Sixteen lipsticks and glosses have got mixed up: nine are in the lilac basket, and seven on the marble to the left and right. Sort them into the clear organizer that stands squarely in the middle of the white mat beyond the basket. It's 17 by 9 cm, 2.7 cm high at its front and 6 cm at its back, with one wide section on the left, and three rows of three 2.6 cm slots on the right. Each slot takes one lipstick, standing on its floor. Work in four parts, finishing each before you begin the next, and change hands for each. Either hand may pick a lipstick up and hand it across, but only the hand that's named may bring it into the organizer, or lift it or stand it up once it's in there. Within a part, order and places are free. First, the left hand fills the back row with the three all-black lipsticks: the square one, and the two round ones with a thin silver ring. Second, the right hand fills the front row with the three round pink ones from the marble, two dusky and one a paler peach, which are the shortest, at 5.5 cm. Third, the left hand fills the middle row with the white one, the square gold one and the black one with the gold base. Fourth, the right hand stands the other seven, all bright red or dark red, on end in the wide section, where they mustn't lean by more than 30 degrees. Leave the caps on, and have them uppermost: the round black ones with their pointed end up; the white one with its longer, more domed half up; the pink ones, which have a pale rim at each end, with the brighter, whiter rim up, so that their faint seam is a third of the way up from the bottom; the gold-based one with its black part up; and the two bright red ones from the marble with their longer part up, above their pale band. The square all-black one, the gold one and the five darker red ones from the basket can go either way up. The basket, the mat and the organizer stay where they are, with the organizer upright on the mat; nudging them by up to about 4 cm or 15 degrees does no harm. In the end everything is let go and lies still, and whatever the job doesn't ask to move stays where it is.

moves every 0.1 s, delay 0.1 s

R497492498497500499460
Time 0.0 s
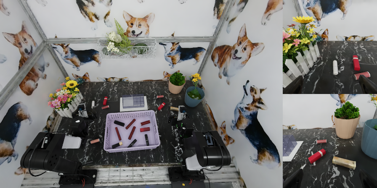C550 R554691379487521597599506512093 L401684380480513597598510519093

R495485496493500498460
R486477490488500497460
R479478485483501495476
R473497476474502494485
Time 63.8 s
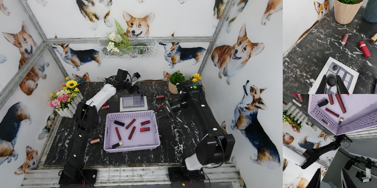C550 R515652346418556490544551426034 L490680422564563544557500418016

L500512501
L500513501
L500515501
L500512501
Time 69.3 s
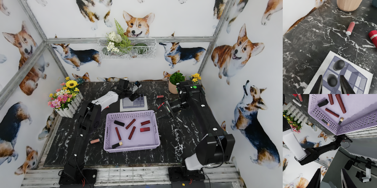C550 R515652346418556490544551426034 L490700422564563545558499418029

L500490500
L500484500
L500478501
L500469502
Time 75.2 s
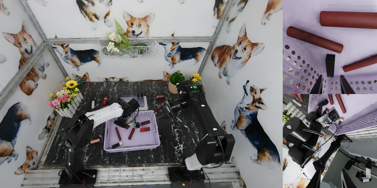C550 R515652346418556490544551426034 L464706363483597518466512407029

L499520506
L499520506
L498520506
L497521505
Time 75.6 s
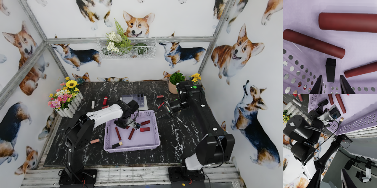C550 R515652346418556490544551426034 L464709364484597520466514407029

L497522504
L496523504497499502500
L497522503497499502500
L496521503498499502500
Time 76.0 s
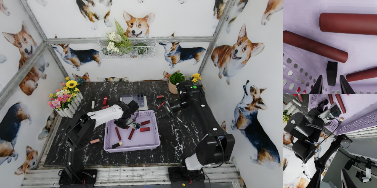C550 R515652346418556490544551426034 L464711364484597520466514407029

L497519503
L497518502
L497516502
L496516501497499502500
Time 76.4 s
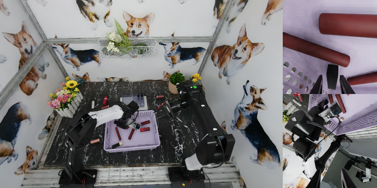C550 R515652346418556490544551426034 L464713365485597521466515407029

L496515501497499502500
L496515501497499502500
L496514501498499502500
L497511501
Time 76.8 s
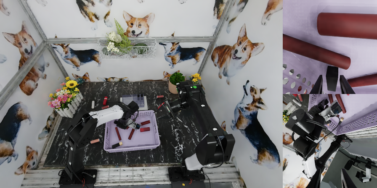C550 R515652346418556490544551426034 L463714365484597520466513407029

L499506501
L499503500
hold
hold
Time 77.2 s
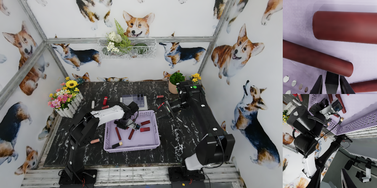C550 R515652346418556490544551426034 L463716365483597519467512407029

hold
hold
L500500500499500500481
L500500500499500500481
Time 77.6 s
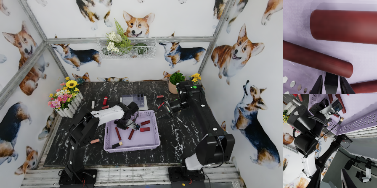C550 R515652346418556490544551426034 L463717365483597519467512407025

L500500500500500500490
L500500500500500500490
L500500500500500500490
hold
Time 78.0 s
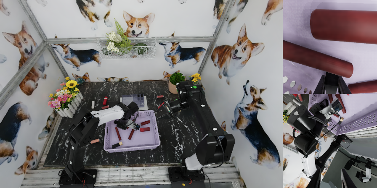C550 R515652346418556490544551426034 L463717365483597519467512407021

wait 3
L500496500
L500493499
L501484498
L502475497
L504468498500498497490
L505464500501497492490
L505462500501495489490
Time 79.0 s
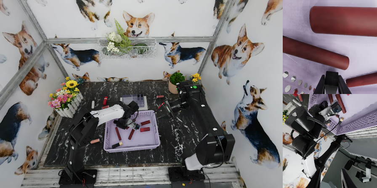C550 R515652346418556490544551426034 L463714364482597517467510406021

L505459500501493486490
L507458501502493485490
L509459501502493484490
L509459501501493484490
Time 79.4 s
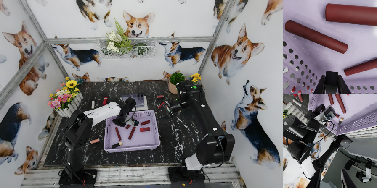C550 R515652346418556490544551426034 L462707365489598515473512405021

L509459502501493483490
L509459503501493483490
L510459502501493483490
L511458502501493482490
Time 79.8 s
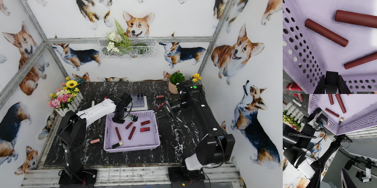C550 R515652346418556490544551426034 L462700366500599513480513403021

L512458502501494482490
L511457503502494482490
L512457504502494482490
L512456505502494482490
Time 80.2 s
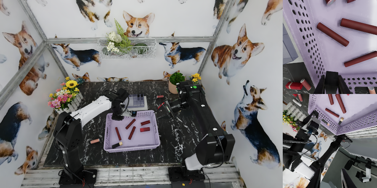C550 R515652346418556490544551426034 L463693367511599512488514402021

L512455506502494481490
L512454507502495480490
L513453507502495480490
L514450508502495479490
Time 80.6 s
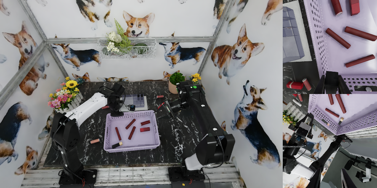C550 R515652346418556490544551426034 L464686370523597512496513401021

L515449510502495478490
L516448513501495476490
L517447515501495475490
L519448521500496473490
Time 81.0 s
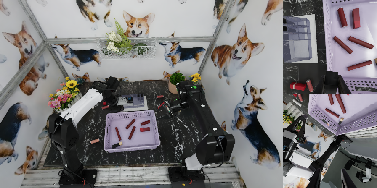C550 R515652346418556490544551426034 L465677374535593514504513401021

L522451526499496472490
L524459531498498472490
L524464533497499472490
L522469525498500476490
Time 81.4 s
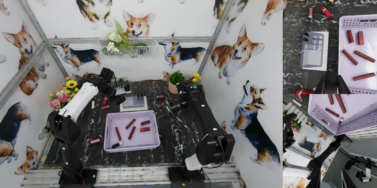C550 R515652346418556490544551426034 L468665383554582518513513402021

L523472527499501476490
L524472530500502475490
L523472532502502476490
L522478535502502475490
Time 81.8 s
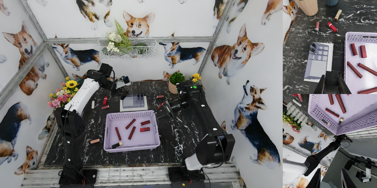C550 R515652346418556490544551426034 L472661395570570516518506402021

L522481536502503475490
L523480535504504476490
L522487536505505476490
L521492534505506475490
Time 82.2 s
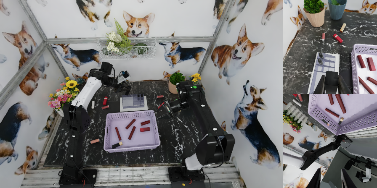C550 R515652346418556490544551426034 L476663407581557516519500402021

L520493533506506475490
L518497528507507477490
L515497521508507479490
L513495513508508481490
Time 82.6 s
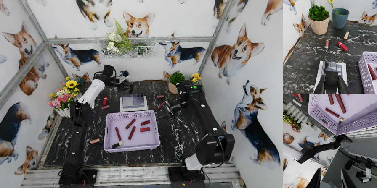C550 R515652346418556490544551426034 L480670417590542514517496402021

L511496509507508483490
L509496508507507485490
L507495506506506488490
L506494503506505490490
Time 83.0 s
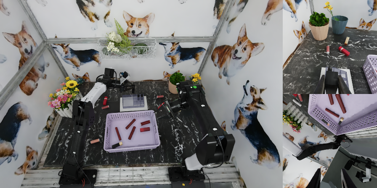C550 R515652346418556490544551426034 L482675421594531512513497401021

L505493501506505492490
L505494499505504494490
L504493498505504495490
L504495498504504495490
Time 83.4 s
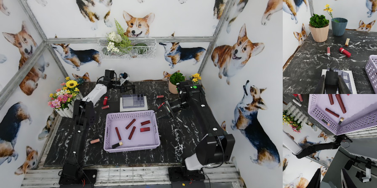C550 R515652346418556490544551426034 L482676422596527511512498401021

L503497498504504495490
L503495498504503496490
L503494498503503496490
L503492498503503496490
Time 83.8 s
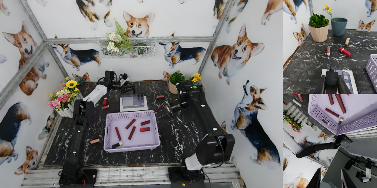C550 R515652346418556490544551426034 L482678421596526511511498401021

L503490498503503496490
L503490498503503497490
L503491497503503497490
L503492498503503497490
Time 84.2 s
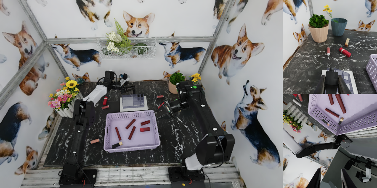C550 R515652346418556490544551426034 L483678421596525510511499401021

L502493499502502498490
L502495499
L501497499
L501497500
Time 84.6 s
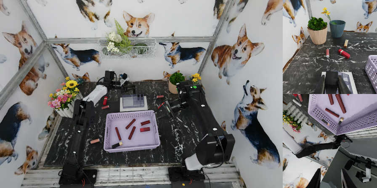C550 R515652346418556490544551426034 L483676421597523509509500400021

L501498500
L501498500
L501498500
L501498500
L501498500
L501498500
L501498501
L500498501
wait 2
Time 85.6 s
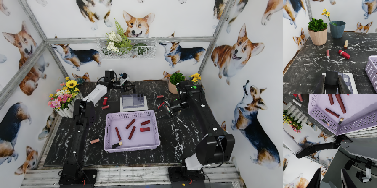C550 R515652346418556490544551426034 L483675421597522509509501400021

L500502500
L500502500
L500502500
L500502500
L501502499500498500490
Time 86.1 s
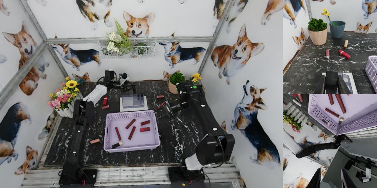C550 R515652346418556490544551426034 L483675421597522509509501400021

L502502498501496499490
L502504499501495499490
L500494500504495499490
L502479502508496498490
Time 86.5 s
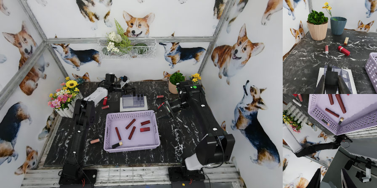C550 R515652346418556490544551426034 L482684421597524510512494401021

L502474501509498498490
L502475500508499498490
L502480500507499499490
L501483499506499499490
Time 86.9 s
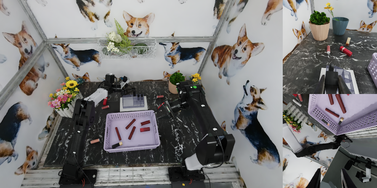C550 R515652346418556490544551426034 L483683421597523512514496401021

L501486499506499499490
L501489498505499499490
L501489498505499499490
L501490498505499500490
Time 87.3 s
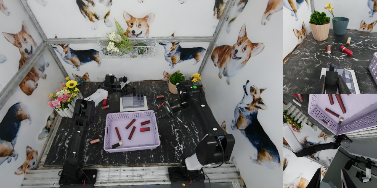C550 R515652346418556490544551426034 L483684421597522513514497401021

L502491499505499500490
L502492499505499500490
L502495499505500500490
L502494499505500500490
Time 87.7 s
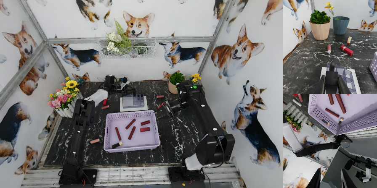C550 R515652346418556490544551426034 L483685421597522513514497401021

L501496499504500499490
L501499499504500499490
L501501499504500500490
L501503498503500500490
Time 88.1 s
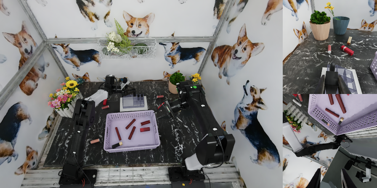C550 R515652346418556490544551426034 L483686422597522514514499401021

L501505499
L501507498
L502509499
L502512499
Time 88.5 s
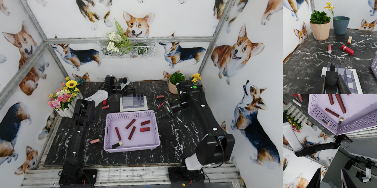C550 R515652346418556490544551426034 L483686421597521514514500401021

L502513499
L502516498
L501519498
L501518498
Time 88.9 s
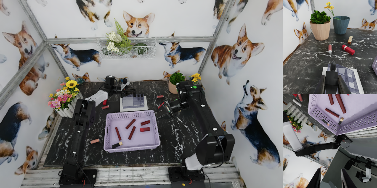C550 R515652346418556490544551426034 L483687422597521514514501401021

L502518498
L502517498
L502516498
L501517499
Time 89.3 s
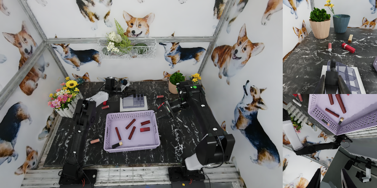C550 R515652346418556490544551426034 L483690422597521514514501401021

L502518498
L502517498
L501516498
L501515498
